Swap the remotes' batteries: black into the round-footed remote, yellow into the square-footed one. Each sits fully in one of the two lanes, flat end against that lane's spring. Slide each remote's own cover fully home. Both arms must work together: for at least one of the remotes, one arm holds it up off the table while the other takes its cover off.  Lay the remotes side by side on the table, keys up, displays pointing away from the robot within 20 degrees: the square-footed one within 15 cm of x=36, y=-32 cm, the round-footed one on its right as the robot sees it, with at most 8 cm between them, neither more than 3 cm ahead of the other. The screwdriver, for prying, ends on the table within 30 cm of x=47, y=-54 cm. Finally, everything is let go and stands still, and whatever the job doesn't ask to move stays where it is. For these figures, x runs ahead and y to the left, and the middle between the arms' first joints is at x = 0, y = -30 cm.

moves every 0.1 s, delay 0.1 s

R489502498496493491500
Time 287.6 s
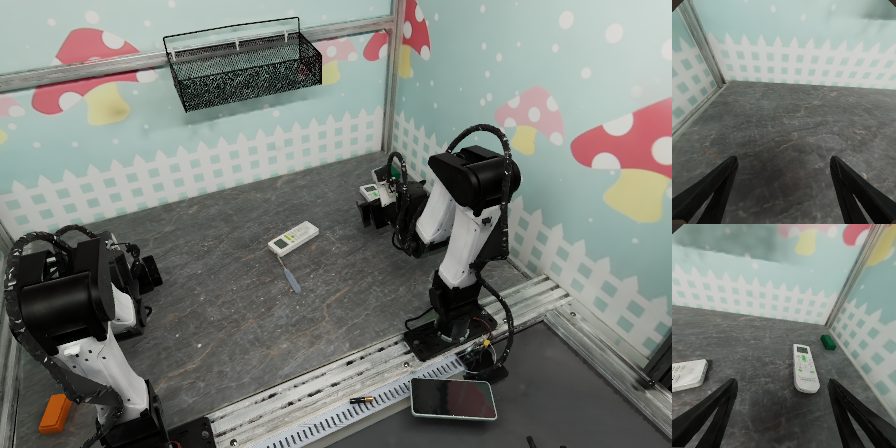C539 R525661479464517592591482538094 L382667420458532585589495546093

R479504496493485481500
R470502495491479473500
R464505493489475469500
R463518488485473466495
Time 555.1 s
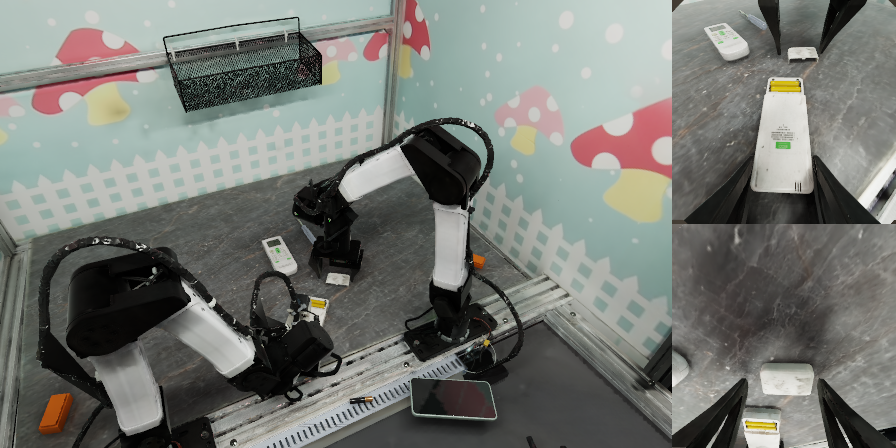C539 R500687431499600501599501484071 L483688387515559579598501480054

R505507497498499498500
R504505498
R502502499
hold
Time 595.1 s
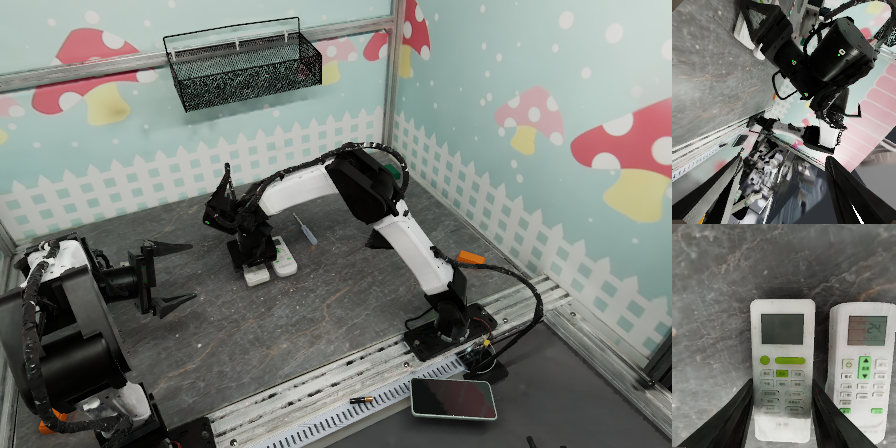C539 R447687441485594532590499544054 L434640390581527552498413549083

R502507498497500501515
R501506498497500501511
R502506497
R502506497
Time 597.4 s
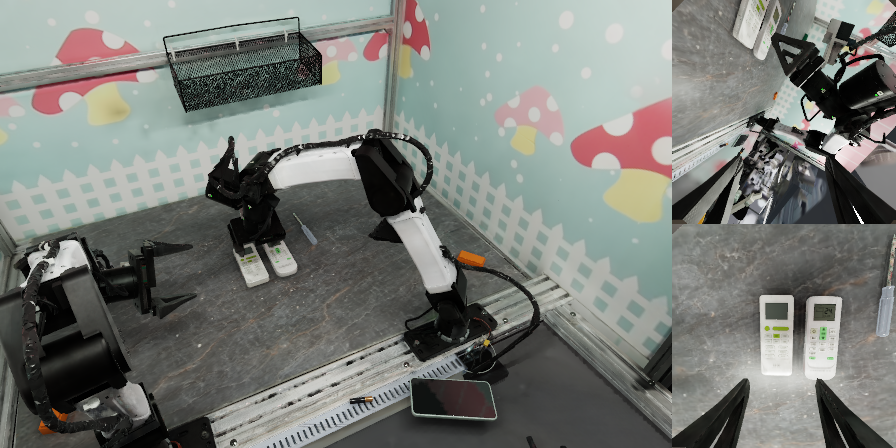C539 R453669437485595527590501544068 L434640390581528552498413550083

R503479503503500502500
R501479503503500502500
R501479503503501502500
R501479503503501502500
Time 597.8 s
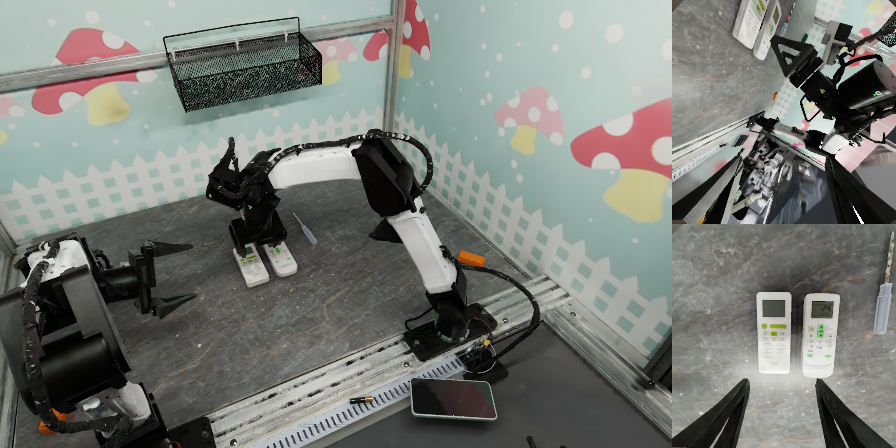C539 R454669436487595527590500544068 L434640390581528552498413550083

R500481503503501502500
R501486503503500502500
R501494503
R501501502
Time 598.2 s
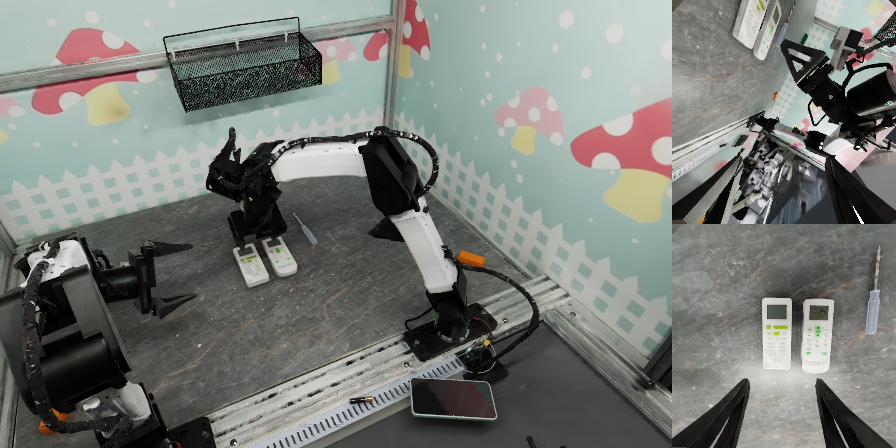C539 R453663437483595528590503544068 L434640390581528552498413550083

R501504502
R501505501
R501505500
R500505500
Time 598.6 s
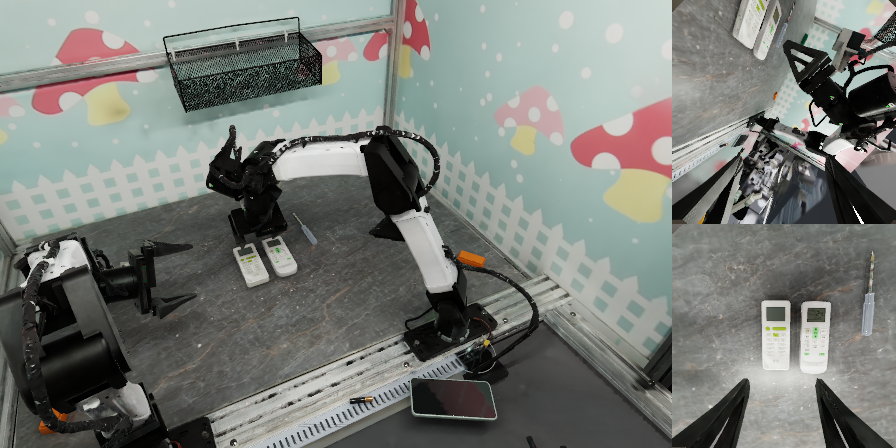C539 R454662437484594529590502544068 L434640390581528552498413550083

R500505500
R500505500
R500505500
R500505500
R500504500
R499503500
R499503500
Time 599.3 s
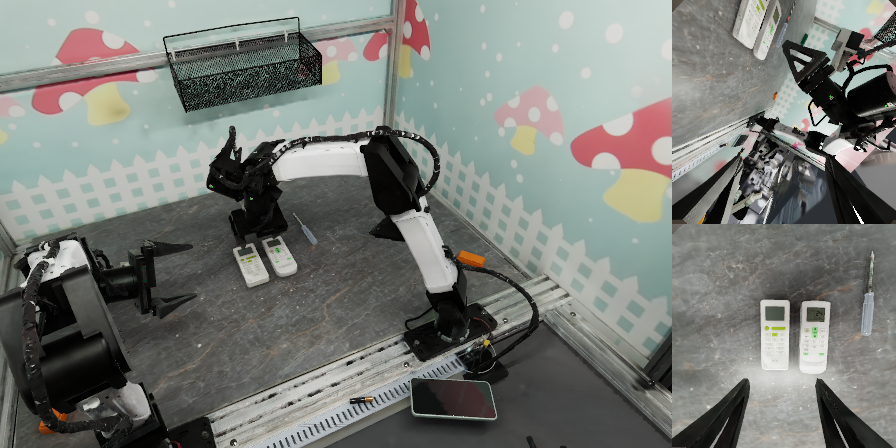C539 R454663437484594529590501545068 L434640390581528552498413550083

R499503500
R499503500
R500502500
R500502500
R500502500
R500502500
hold
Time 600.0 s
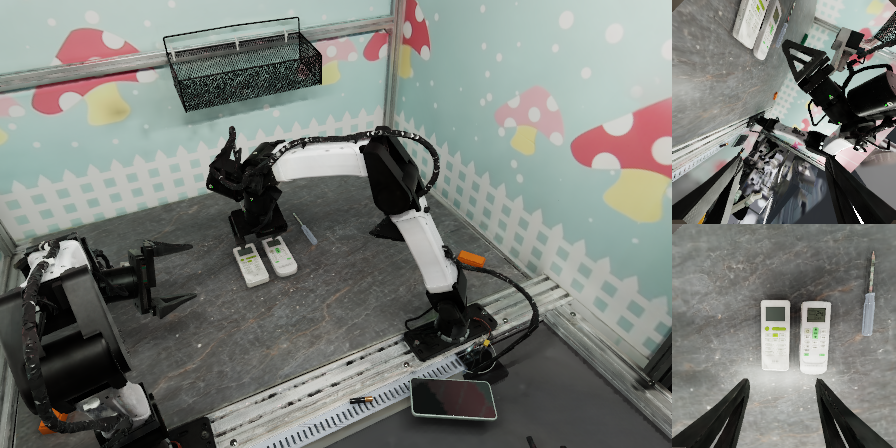C539 R454663437484594529590501545068 L434640390581528552498413550083

hold
hold
hold
hold
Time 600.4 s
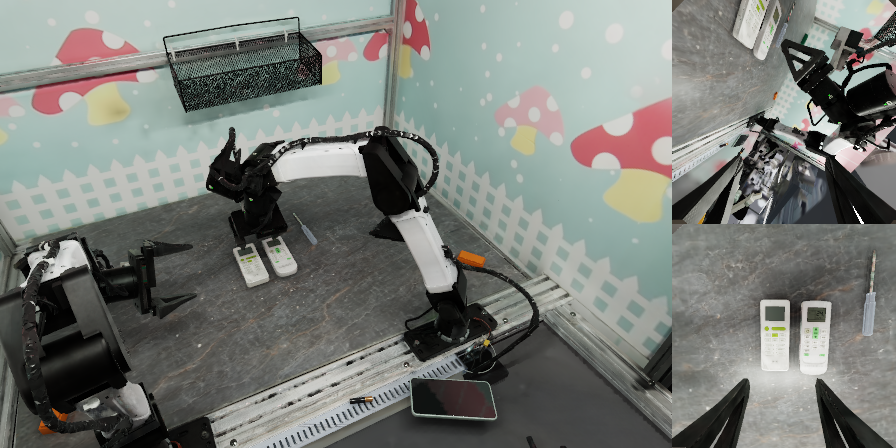C539 R454663437484594529590501545068 L434640390581528552498413550083

hold
hold
hold
hold
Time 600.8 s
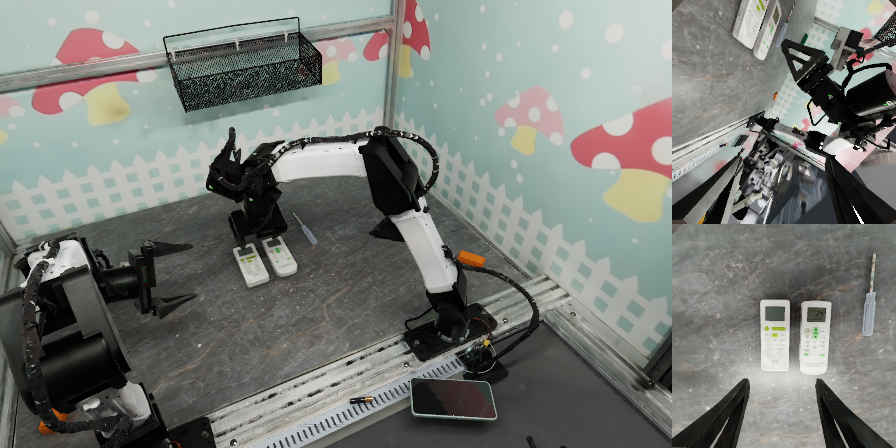C539 R454663437484594529590501545068 L434640390581528552498413550083

hold
hold
hold
hold
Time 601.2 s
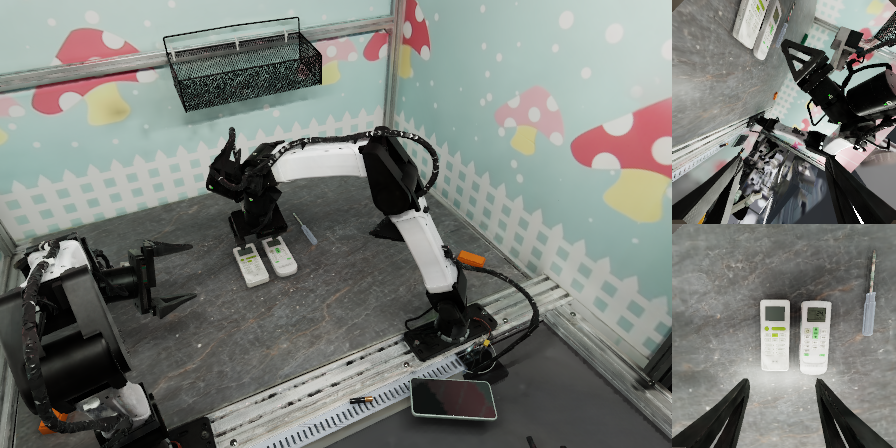C539 R454663437484594529590501545068 L434640390581528552498413550083

done
